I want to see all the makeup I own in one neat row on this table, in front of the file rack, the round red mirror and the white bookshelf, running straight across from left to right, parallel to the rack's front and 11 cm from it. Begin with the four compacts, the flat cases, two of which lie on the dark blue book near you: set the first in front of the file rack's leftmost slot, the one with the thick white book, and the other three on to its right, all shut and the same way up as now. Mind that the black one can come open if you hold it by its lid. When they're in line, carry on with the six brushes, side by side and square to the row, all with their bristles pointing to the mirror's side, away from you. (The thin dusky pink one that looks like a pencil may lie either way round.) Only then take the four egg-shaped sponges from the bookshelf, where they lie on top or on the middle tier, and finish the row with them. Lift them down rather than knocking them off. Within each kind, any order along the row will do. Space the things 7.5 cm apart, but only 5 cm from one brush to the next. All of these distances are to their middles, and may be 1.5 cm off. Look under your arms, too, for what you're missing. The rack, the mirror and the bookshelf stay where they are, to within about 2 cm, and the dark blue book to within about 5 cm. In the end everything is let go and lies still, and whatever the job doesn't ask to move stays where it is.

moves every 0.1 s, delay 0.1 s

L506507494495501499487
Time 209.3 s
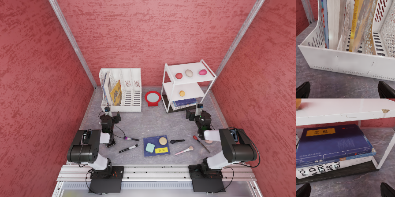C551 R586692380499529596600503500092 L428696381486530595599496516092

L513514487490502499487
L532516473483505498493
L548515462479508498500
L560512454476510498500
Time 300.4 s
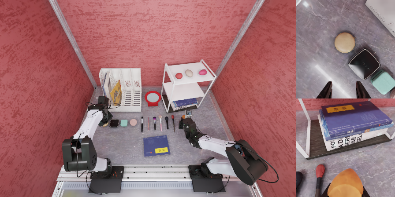C551 R566699364509544589599501489031 L419694355473593525569501572032

R506534510509507504490
R507526501506505503490
R508519497504505501490
R507506497504505501490
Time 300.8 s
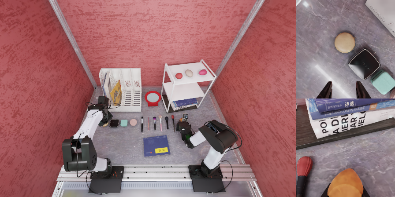C551 R567714367513544589599501485031 L419694355473593525569501572032

R507500496503504501490
R507499495502504501490
R507501494501504500490
R508502493500504499490
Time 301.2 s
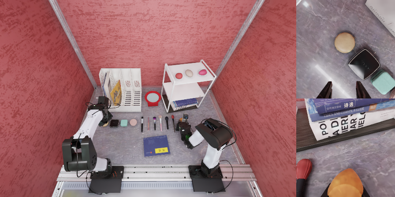C551 R567714368513541590599503485031 L419694355473593525569501572032

R508504492499503499490
R507504493498503499490
R504503495
R502501498
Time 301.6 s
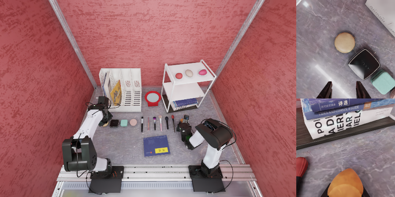C551 R569715367515541590598503482031 L419694355473593525569501572032

R501501499
hold
hold
hold
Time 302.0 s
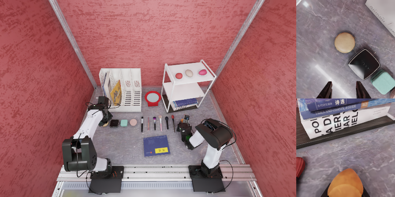C551 R569715366516542589598503481031 L419694355473593525569501572032

hold
R499498501
R499497501
R499497501
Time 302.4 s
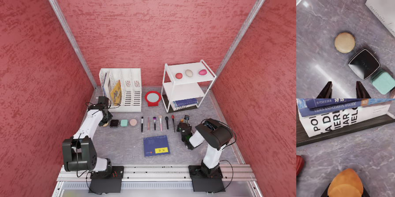C551 R569716366517542589598502481031 L419694355473593525569501572032

R499497501
hold
hold
hold
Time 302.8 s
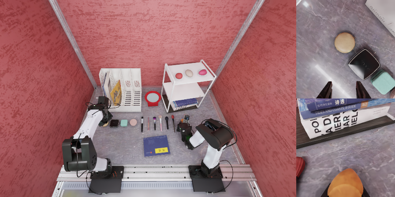C551 R569715366517542589598502481031 L419694355473593525569501572032

hold
R499500500500499500516
R499500500500499500516
R499500500500499500511
hold
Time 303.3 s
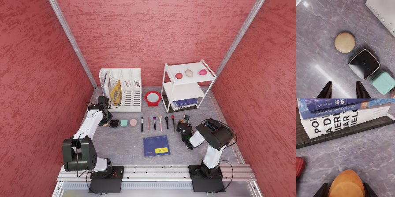C551 R569715366517542589598502481045 L419694355473593525569501572032

R500499497498500499500
R502499493496500497500
R502487489494499496500
R502478485492498495500
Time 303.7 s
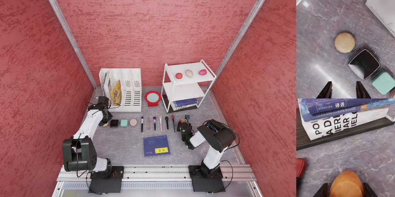C551 R569713366517542589598502481045 L419694355473593525569501572032

R500459489492494496535
R499450495491490495535
R498443507491486496518
R500441515490484495500
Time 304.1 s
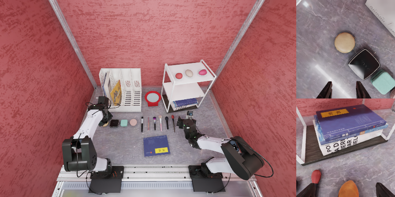C551 R568689366510538592599505487080 L419694355473593525569501572032

R501445517489482495500
R499445518490480495500
R498444518491479496500
R497440518492478497500
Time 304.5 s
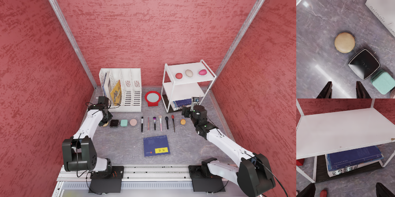C551 R571667374501539592600504498080 L419694355473593525569501572032

R496437519492478498500
R495441520492478498500
R495445521491479499500
R497446521492480499500
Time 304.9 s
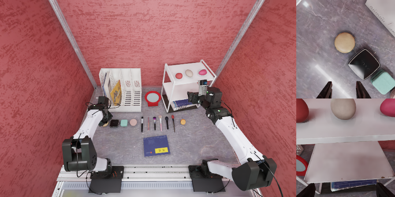C551 R574639382487537592599503513080 L419694355473593525569501572032

R496454526494483499500
R496463529496486499500
R492490527495490500500
R492510524494494500500
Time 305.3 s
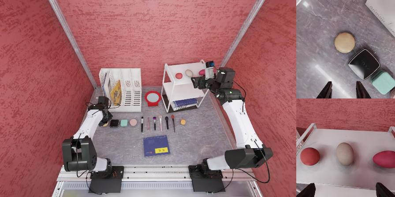C551 R574617392475535590597501526080 L419694355473593525569501572032

R494519515494497500500
R496514510496498500500
R497505506
R498503505
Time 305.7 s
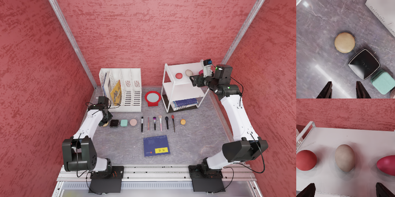C551 R574620395474539588596503528080 L419694355473593525569501572032

R498503505
R498503505
R497503505
R498503504
R498501502
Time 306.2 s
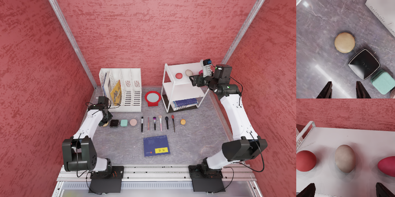C551 R573621396473539588596503528080 L419694355473593525569501572032

hold
R500498500
hold
hold
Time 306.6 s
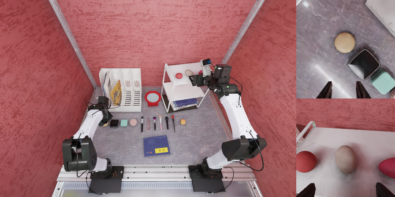C551 R573621397472539588596503529080 L419694355473593525569501572032

hold
R497504512
R494507524501501500500
R490513536
R487517541
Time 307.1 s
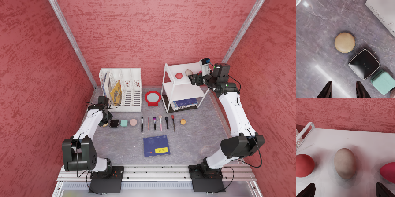C551 R572622400472540587595503530080 L419694355473593525569501572032

R489512537502501500500
R493506531503502500500
R497499520503503501500
R498495514503503501500
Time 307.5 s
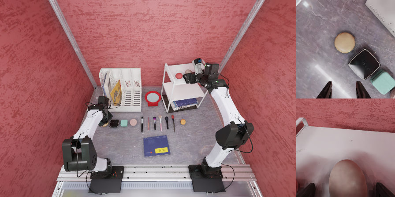C551 R568630412470542586595503532080 L419694355473593525569501572032

R499496508503503501500
R500496506502502501500
R501497504502502501500
R501498504
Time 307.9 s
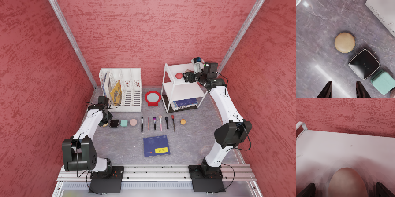C551 R567629413470541586595503532080 L419694355473593525569501572032

R501498504
R501498504501503500500
R501499503
R501500503
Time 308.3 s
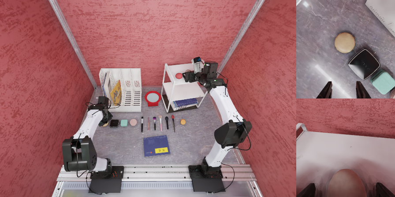C551 R567629414471540587595503531080 L419694355473593525569501572032

hold
hold
hold
hold
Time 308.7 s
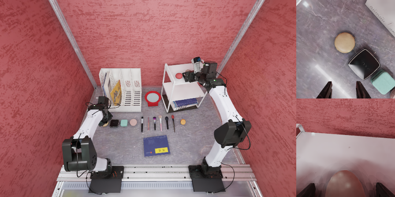C551 R568629414472540587596503529080 L419694355473593525569501572032

hold
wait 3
R499500499500499500460
R499500500500499500460
R499500499500499500460
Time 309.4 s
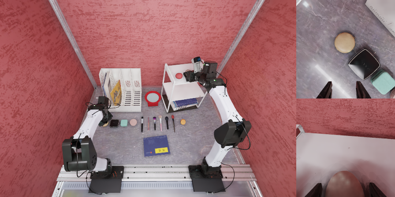C551 R568629414472540587596502529041 L419694355473593525569501572032

R500500500500500500479
R500500500500500500486
R500500500500500500486
R500498499500499500486
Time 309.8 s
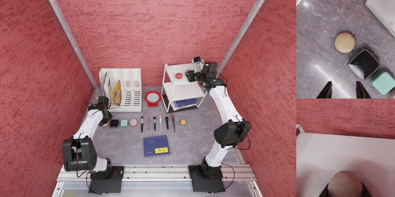C551 R568629414472540588596502529035 L419694355473593525569501572032

R500495499
R504490487
R507488475
R513492455
R517490437
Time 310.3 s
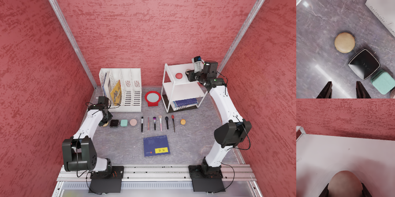C551 R568628413472540587596503529035 L419694355473593525569501572032

R522485427502498500490
R523483428504497500490
R519508439505495499490
R515534450504492499490
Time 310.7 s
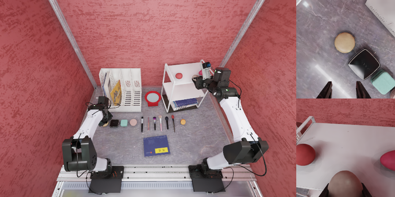C551 R575624392472538588596502529035 L419694355473593525569501572032

R510562463502490498490
R509570474503489498490
R507570478506489497490
R506567479508488497490
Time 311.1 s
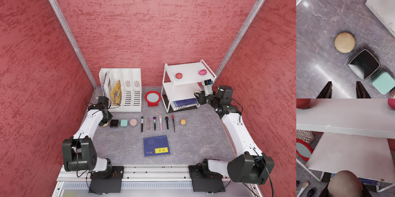C551 R580648380468543584594504534035 L419694355473593525569501572032

R506562479510488497490
R506559481511488497490
R507559482512489496490
R507561484511489496490
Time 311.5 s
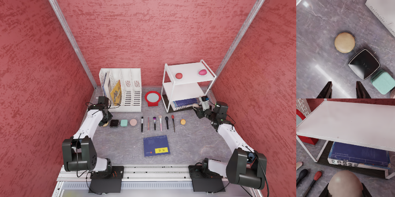C551 R583675372462544581591503541035 L419694355473593525569501572032

R507564487509490497490
R506562490508492497490
R503553494508494498490
R500545496508496498490
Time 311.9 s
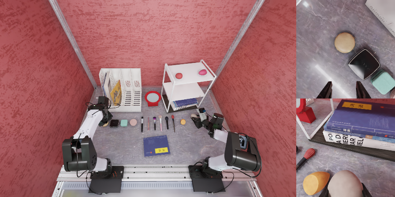C551 R586701367457545578589504546035 L419694355473593525569501572032

R499531497506497499490
R498521495504497500490
R499506497504498500490
R499500495503498500490
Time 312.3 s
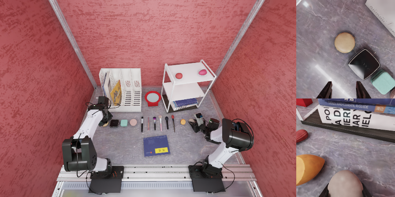C551 R586715367456545578588503547035 L419694355473593525569501572032

R498499493
R498501492
R498502491
R497503491
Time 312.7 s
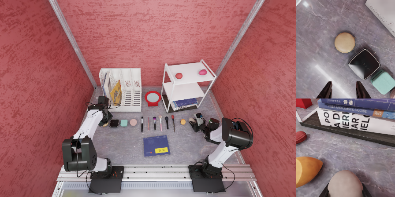C551 R586714367456543579588501548035 L419694355473593525569501572032

R497502492
R498500495
R500499498
hold
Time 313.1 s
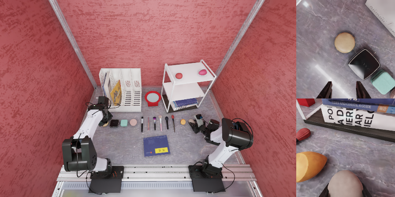C551 R586715366455543578587503549035 L419694355473593525569501572032

hold
hold
hold
R500499500500500500516
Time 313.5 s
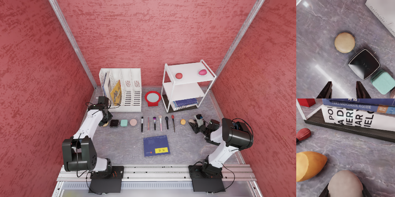C551 R586715366455543578587503549035 L419694355473593525569501572032

R500499500500500500516
R500500500500500500512
hold
R499499496497500501500
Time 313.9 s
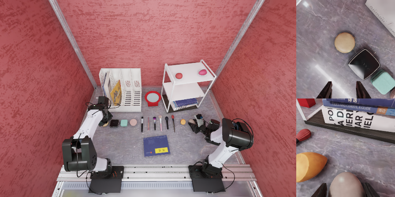C551 R586714366455543578587502549049 L419694355473593525569501572032

R498497492494500502500
R499483488493500503500
R500472485492500503500
R497453492493499503515
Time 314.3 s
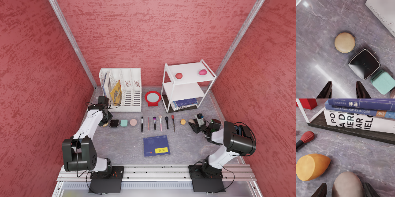C551 R586708363455544578587504548049 L419694355473593525569501572032

R492440500494498503515
R484433510494497503508
R478433514493496503500
R473438516491496503500
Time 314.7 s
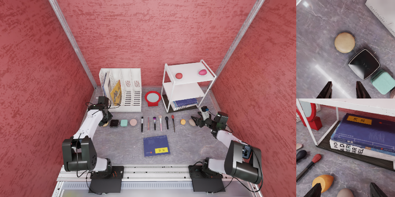C551 R583682368452540578585500553064 L419694355473593525569501572032

R476439517490497503500
R477438518491498502500
R478436519492499502500
R477439520492499502500
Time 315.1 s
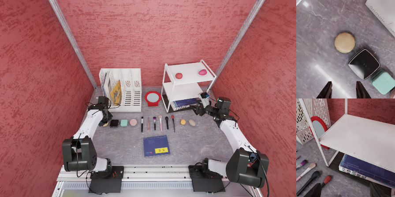C551 R576659374446539575581500558064 L419694355473593525569501572032

R478443521490499502500
R478444523490499501500
R478441525492499501500
R478451527494500501500
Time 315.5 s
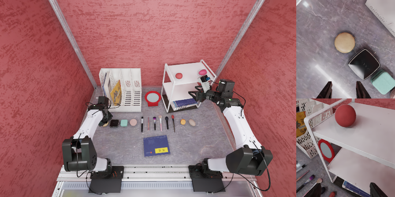C551 R568633381442538572578500563064 L419694355473593525569501572032

R477462530495500500500
R480489527494501500500
R484508525494502500500
R492518516493503500500
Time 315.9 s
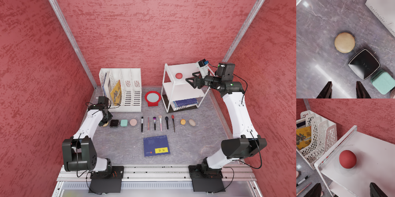C551 R560617389439536570575499566064 L419694355473593525569501572032

R497514513495503500500
R499509511497503500500
R499506510498503500500
R499506510498503500500
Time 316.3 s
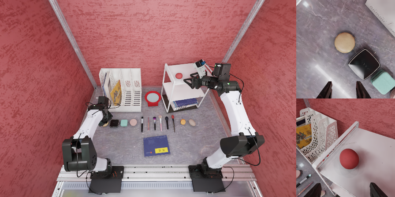C551 R559619390439538569575502566064 L419694355473593525569501572032

R499506510498503500500
R499505509
R500501506
R500497503
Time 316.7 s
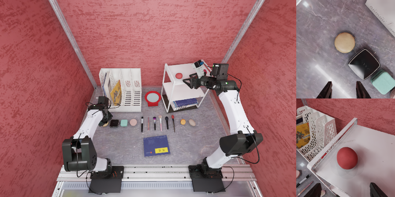C551 R559622392440541569577504564064 L419694355473593525569501572032

R500494500
R500495500
R499497500
R499497500
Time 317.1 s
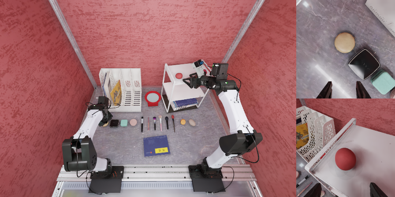C551 R559622392441540570577503563064 L419694355473593525569501572032

hold
hold
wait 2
R495503508501500500500
R489506516502501500500
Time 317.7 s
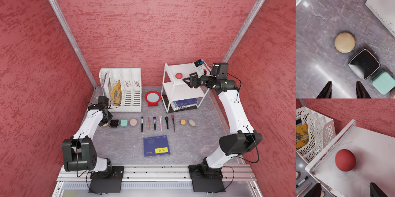C551 R559621393441540570577503563064 L419694355473593525569501572032

R482512524
R480518530
R483519529
R486516526499502500500
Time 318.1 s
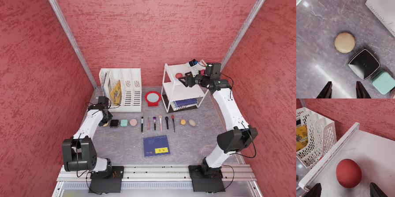C551 R552625398440539570577502564064 L419694355473593525569501572032

R491509518
R494505512
R498503507
R500503505
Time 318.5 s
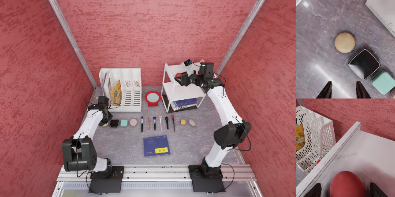C551 R549628403441539570577502564064 L419694355473593525569501572032

R501504504
R501505503
R501505503
R500505503
R500505503
R500505502
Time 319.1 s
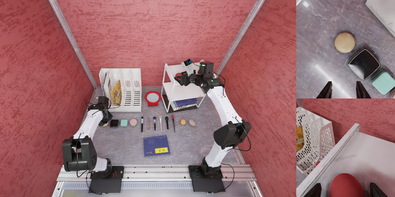C551 R549628404441539571577502563064 L419694355473593525569501572032

R500503501
hold
hold
R500500499500499500460
